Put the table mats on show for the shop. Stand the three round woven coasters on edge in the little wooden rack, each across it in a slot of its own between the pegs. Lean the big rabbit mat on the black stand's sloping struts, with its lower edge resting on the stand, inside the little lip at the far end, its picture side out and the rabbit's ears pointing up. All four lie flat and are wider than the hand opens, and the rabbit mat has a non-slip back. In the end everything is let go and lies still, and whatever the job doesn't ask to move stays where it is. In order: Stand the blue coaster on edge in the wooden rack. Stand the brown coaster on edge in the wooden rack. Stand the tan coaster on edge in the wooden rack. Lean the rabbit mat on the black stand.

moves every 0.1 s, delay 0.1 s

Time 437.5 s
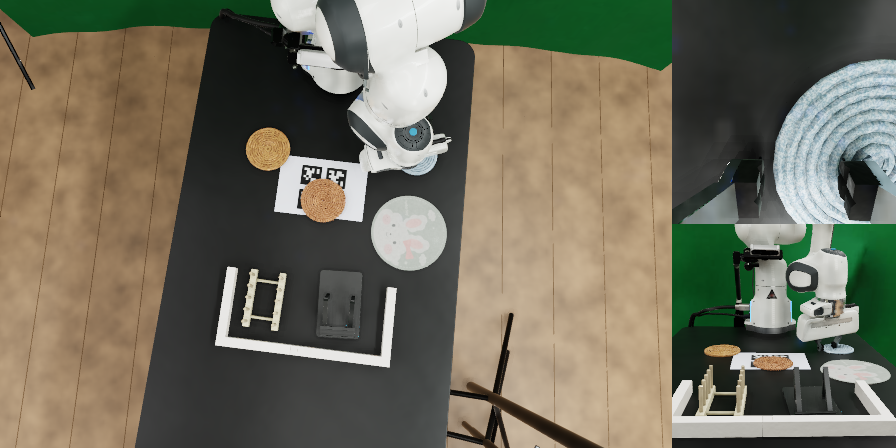C580 R537809343505599514597491522036e518655346

R517499505
R522499506
R524499506
R526499505
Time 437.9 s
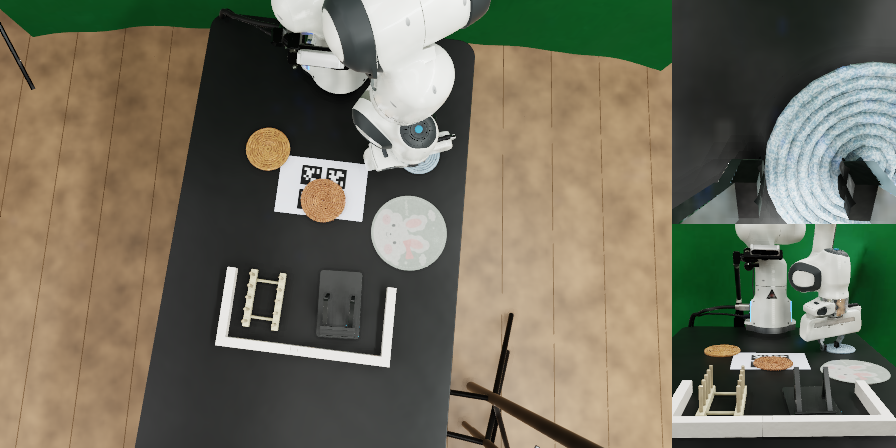C580 R540809344505599514597491524035e521655347

R525499504
R525498503
R524498503
R524498503
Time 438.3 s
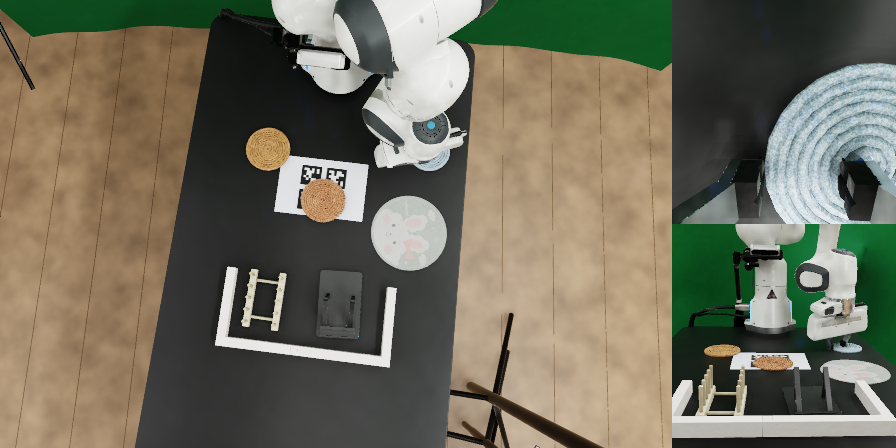C580 R547809346506599514597491524035e524655348

R524498503
R524498503
R524498503
R524498503
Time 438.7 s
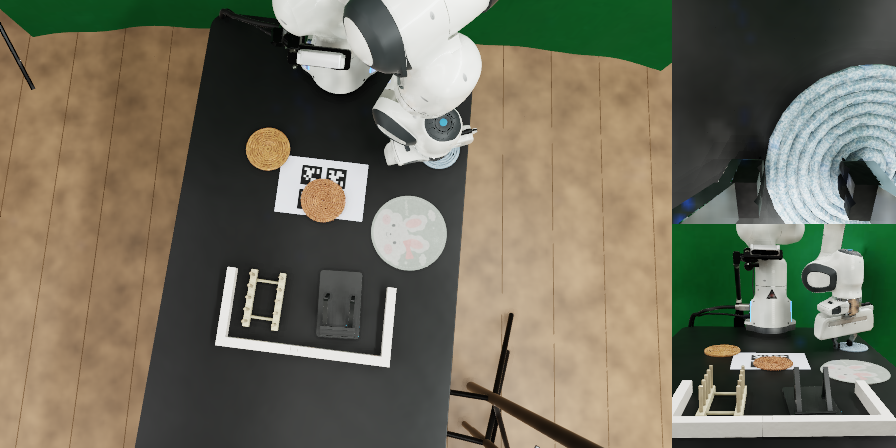C580 R552809348506599514597491524035e526656349

R524498502
R524498502
R523498502
R521498502
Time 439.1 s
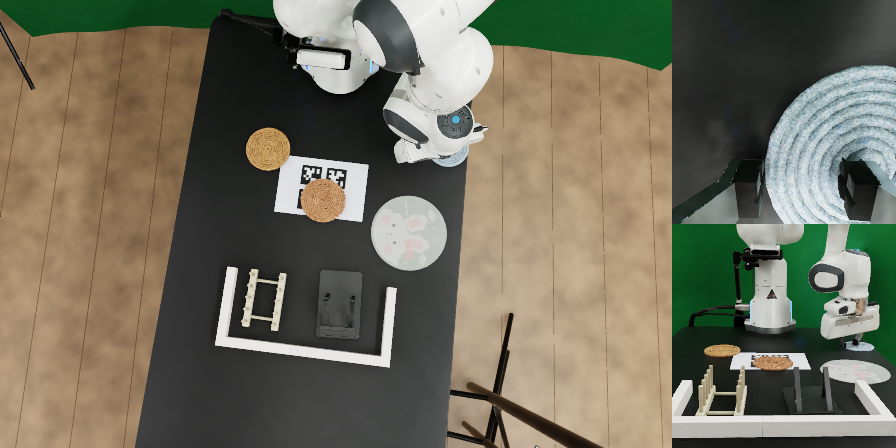C580 R558809349506599514597491524035e529656350

R520498502
R519498502
R516496501
R514495501
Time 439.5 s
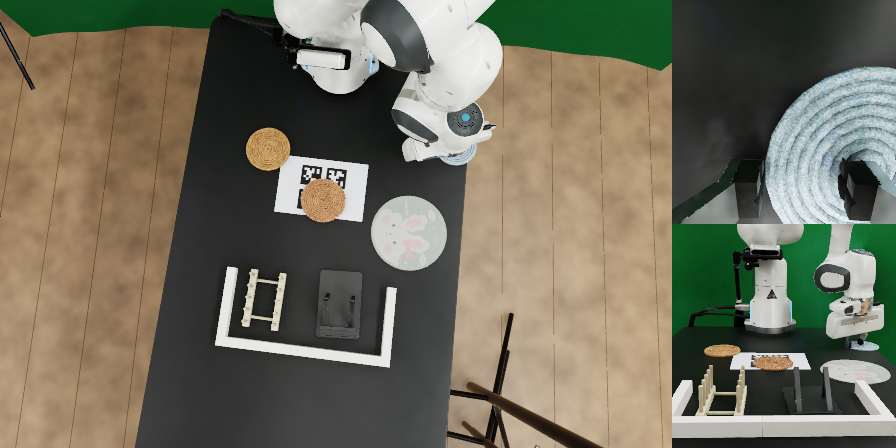C580 R563809350506599514597491524035e531656351

R510485500
R508475499
R509469498497502507515
R509464495495501512515
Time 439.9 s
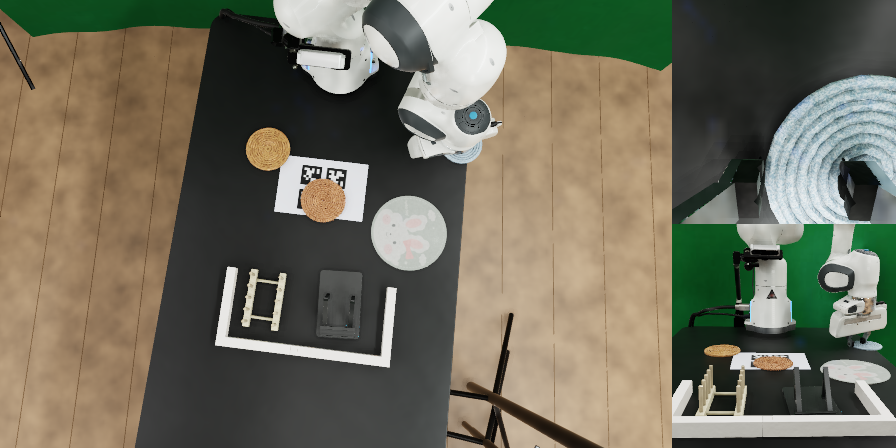C580 R566808352505599516597491524039e531655353

R512464494491501519508e489468546
R518465497489500523500e496473546
R522468498487499525500
R522471497486498525500
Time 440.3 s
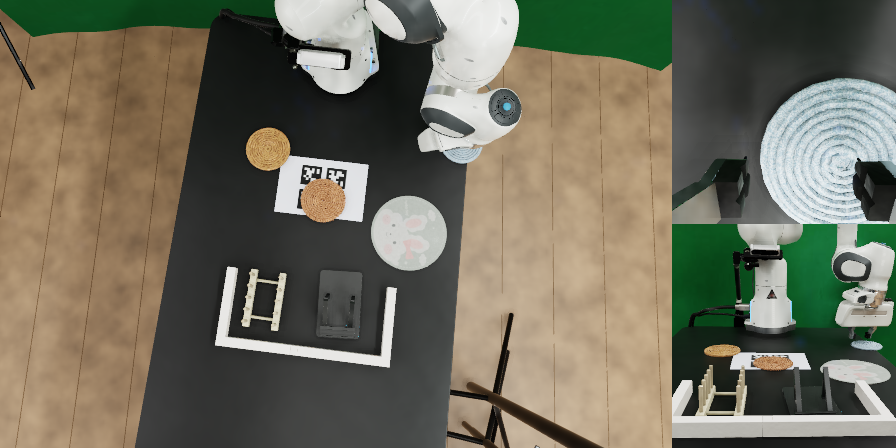C580 R568803353487598513596510525050e531650361

R522474496486498525500
R521476494486498525500
R522481492486498525500
R523487492487498525500
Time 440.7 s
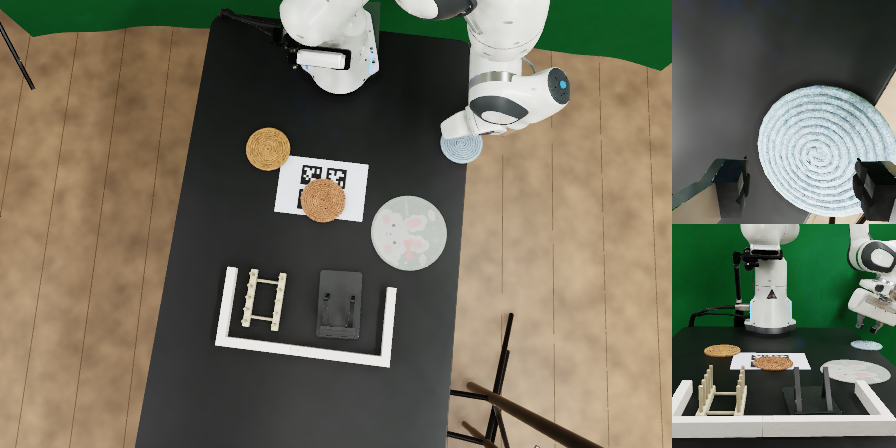C580 R574797355461592503589537526050e536649368

R525495492487498525500
R527502492487498525500
R529506492486498526500
R530507492486498526500
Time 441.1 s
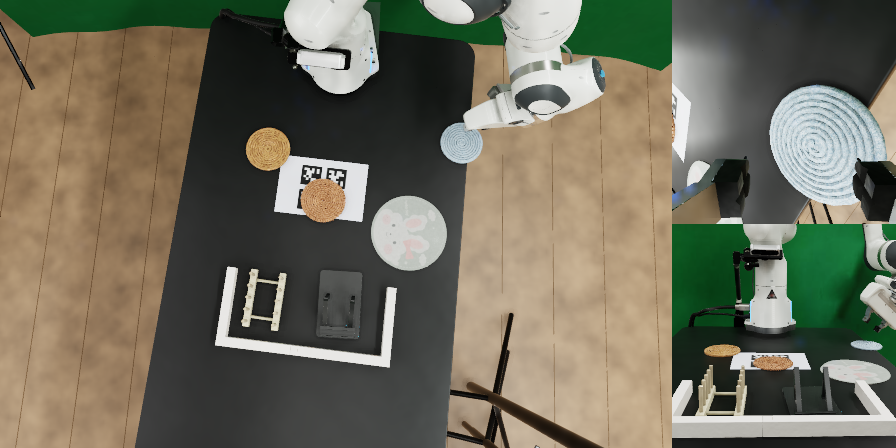C580 R579795357439579494576561525050e545655370

R532506491485498526500
R532505489485497525500
R531505487485497525500
R530505486484497525500
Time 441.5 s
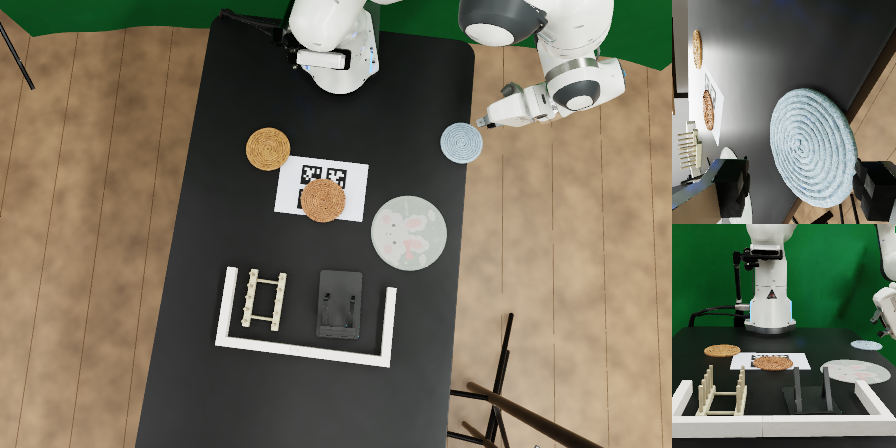C580 R585799360420559487555580522050e560669370

R525509484484497525500
R521512484484497525500
R518516483484497525500
R516517483484496524500
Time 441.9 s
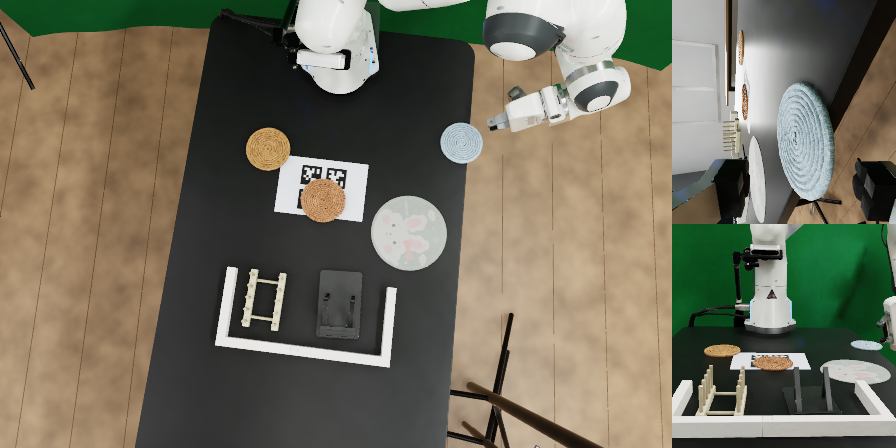C580 R589803361409537481534592517050e571684373

R514516483485496523500
R512513483486496521500
R504504481489497515500
R498497479491497508500
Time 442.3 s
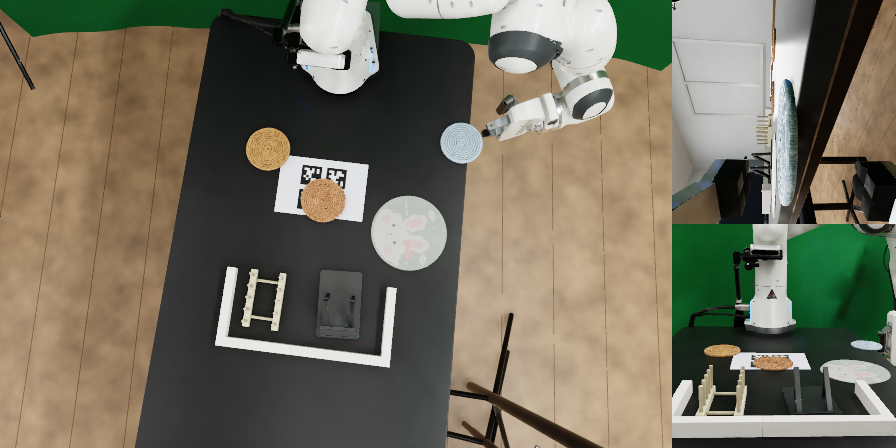C580 R588812360403508476507600507050e579707378

R496488478493498504500
R496481478494498501500
R497477479495498500500
R496477481496498499500
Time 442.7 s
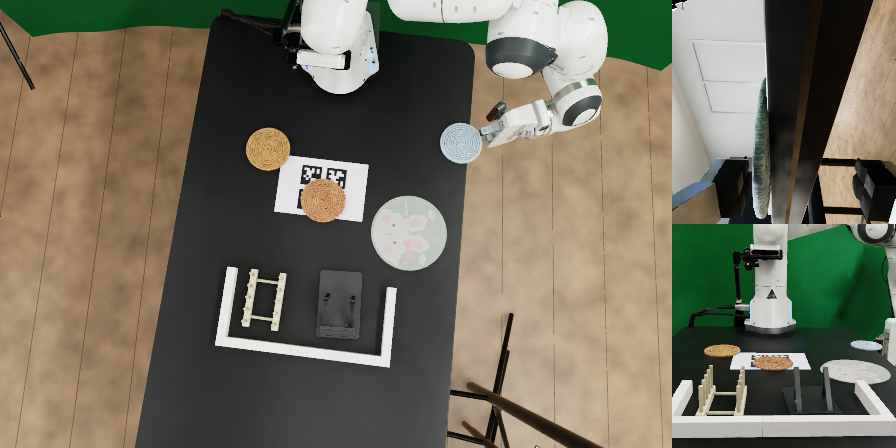C580 R585815358403502475501600504050e580714379

R494477482496498499500
R494477482496498498500
R496478482496498497500
R497477482496498497500
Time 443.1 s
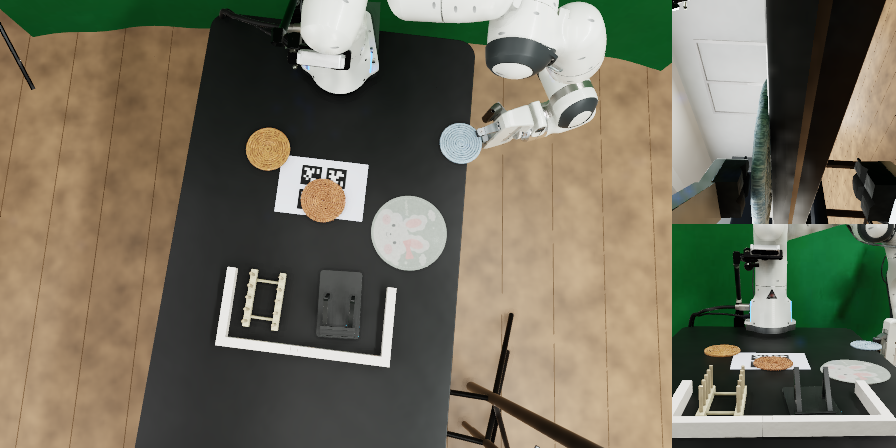C580 R583815358403500475499600504050e579714379

R496477482496498497500
R498478483495497497500
R500479483495497497500
R502479484495497496500
